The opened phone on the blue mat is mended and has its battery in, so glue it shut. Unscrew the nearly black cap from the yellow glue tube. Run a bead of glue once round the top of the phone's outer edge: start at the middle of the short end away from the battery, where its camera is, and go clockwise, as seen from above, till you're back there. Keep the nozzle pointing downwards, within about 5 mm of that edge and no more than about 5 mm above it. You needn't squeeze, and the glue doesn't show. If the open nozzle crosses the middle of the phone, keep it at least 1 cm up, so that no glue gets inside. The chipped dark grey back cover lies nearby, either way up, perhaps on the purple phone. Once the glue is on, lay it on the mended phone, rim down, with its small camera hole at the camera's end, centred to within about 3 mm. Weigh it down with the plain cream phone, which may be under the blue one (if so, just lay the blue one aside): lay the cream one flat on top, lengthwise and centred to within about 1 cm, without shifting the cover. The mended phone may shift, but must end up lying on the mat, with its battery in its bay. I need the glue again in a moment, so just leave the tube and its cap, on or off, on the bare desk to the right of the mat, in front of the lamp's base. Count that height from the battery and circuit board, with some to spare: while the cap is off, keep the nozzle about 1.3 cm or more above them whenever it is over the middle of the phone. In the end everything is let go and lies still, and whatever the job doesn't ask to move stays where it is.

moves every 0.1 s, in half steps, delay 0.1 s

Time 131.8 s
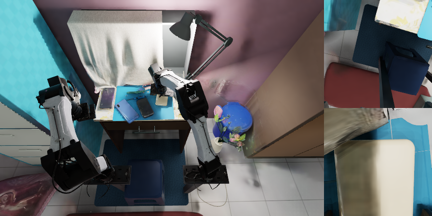C559 R502711402505596529599499488087 L411671339495598517597500525094

R496504498
R496504498
R496504498
R496504498
R498504499
R499504497
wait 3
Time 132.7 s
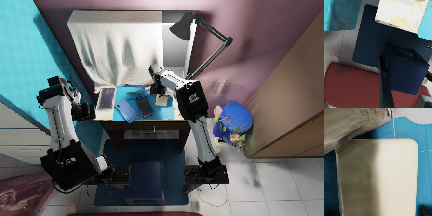C559 R502712402504596528599499489087 L411671339495598517597500525094

hold
R500500500500500500460
R500500500500500500460
R500500500500500500460
R500500500500500500460
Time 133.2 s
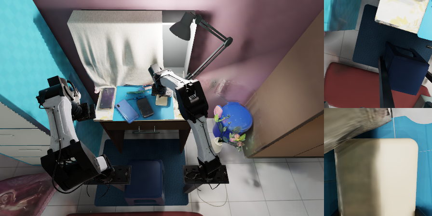C559 R502712402504596528599499489070 L411671339495598517597500525094

R500500500500500500460
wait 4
R500490496
R501482489
R500460478
R499438464
R491414449500492500490
R483390439502486501490
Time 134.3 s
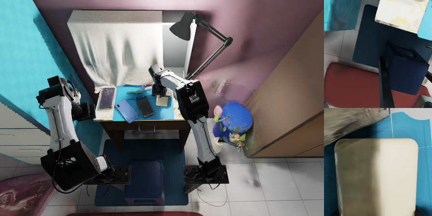C559 R503712401504596528599499490070 L411671339495598517597500525094

R459386436505474503490
R442394435507464503490
R452420448507468503490
R449444445505466503490
R445456443504462502490
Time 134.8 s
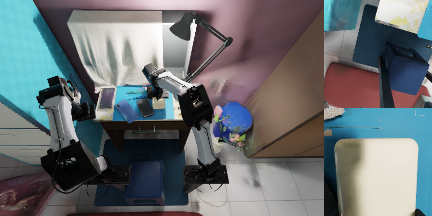C559 R496700388501597526600498506070 L411671339495598517597500525094

R453456455505468504490
R445448458508466506490
R446446459509468509490
R447446462511468510490
R457446475511476510490
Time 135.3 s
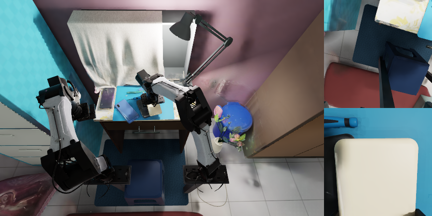C559 R489701379498597522597497525070 L411671339495598517597500525094

R461454484511480510490
R468460489511484510490
R470464488511486510490
R470464488511486510490
R469460492513488510490
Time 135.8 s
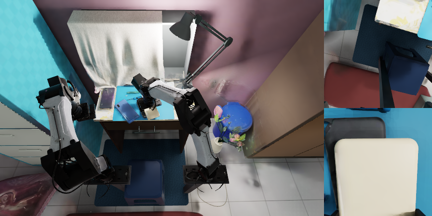C559 R484702374495598521593497537070 L411671339495598517597500525094

R472460498513492510490
R479462503513494510490
R481464507513496510490
R483464507511496510490
R481460507511498510490
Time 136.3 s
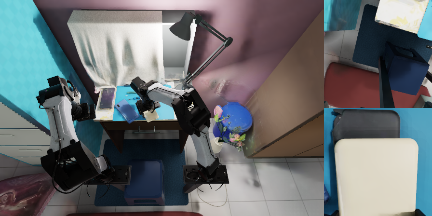C559 R482705372494598521591497541070 L411671339495598517597500525094

R481458507511498510490
R484458506511498510490
R484458506511498510490
R485458504509498509490
R485456504509498509490
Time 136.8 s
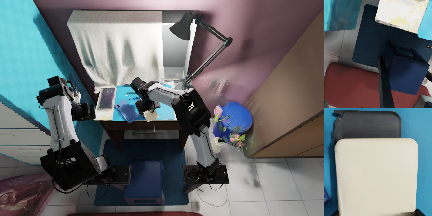C559 R482705372493597521591497541070 L411671339495598517597500525094

R484456506509498509490
R484456506509498509490
R484456506509498509490
R484456506509498509490
R484456506509498509490
R484456506509498509490
R487462505509498509490
R491476505506500505490
R493488505
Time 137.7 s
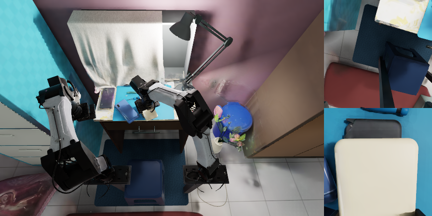C559 R481701372490596524591499542070 L411671339495598517597500525094

R496496505
R496496505
R496496505
R496496505
R496496505
R496496505
R496496505
R497496505
R497496505
R498498504
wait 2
R494500513
R489504523
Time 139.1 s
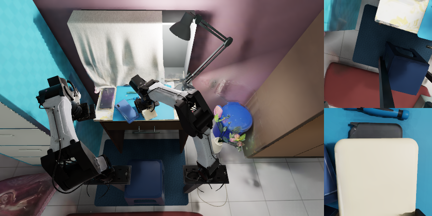C559 R480700373489596525591499542070 L411671339495598517597500525094

R484512534
R488530534
R496548527493500492490
R505550513491498491490
R510546507491498491490
